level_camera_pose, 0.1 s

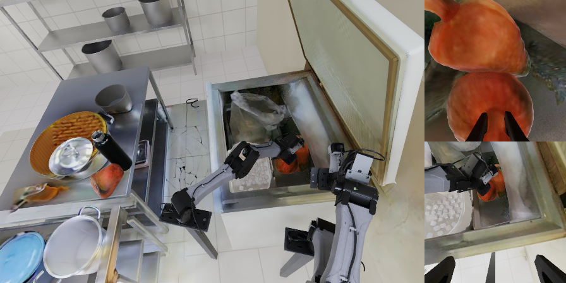R 298 715 352, 8 77 63, 99 0 -13, 92. L 288 1086 654, 41 87 29, 55 3 -84, 21. Camera 1243, -11 80 59, 99 14 0
R574679338508577563599500487092 L572772414541587529555503416021

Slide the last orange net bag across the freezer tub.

R575679338508577563599500488092 L572772413540587529555502417000
